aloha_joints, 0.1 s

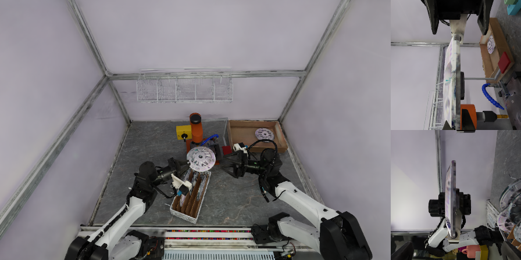R joints 13 62 28 33 -62 90, 248 -96 257, 26 96 0, 0 0 -100, 87. L joints -24 64 31 32 43 90, 262 58 261, 38 -93 -2, -2 1 -100, 6. Camera -93 58 882, 66 -5 -75, -10 -99 -2
[-0.422, 1.114, 0.535, 0.566, 0.748, 1.574, 0.06, 0.222, 1.082, 0.490, 0.585, -1.086, 1.571, 0.94]

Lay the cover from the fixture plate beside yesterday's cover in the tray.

[-0.422, 1.115, 0.532, 0.570, 0.748, 1.564, 0.00, 0.222, 1.082, 0.490, 0.585, -1.086, 1.571, 0.96]
